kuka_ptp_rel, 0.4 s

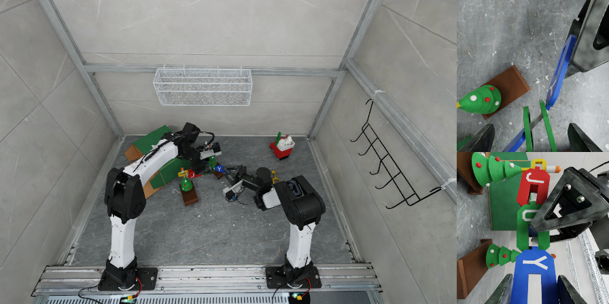R joints 19 112 40 70 -42 -89, 391 -51 138, 49 87 -2, 3 0 100, 43. L joints -26 121 110 -56 26 47, 416 24 144, 13 -54 -83, -98 -21 -1, 74. Camera -124 -42 876, 65 -2 -76, -1 -100 2

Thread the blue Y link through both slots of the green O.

R: PTP_REL {A1 -2.92, A2 4.43, A3 8.20, A4 -4.38, A5 -12.07, A6 -0.91}
R: GRIP(0.0)
L: GRIP(73.6)
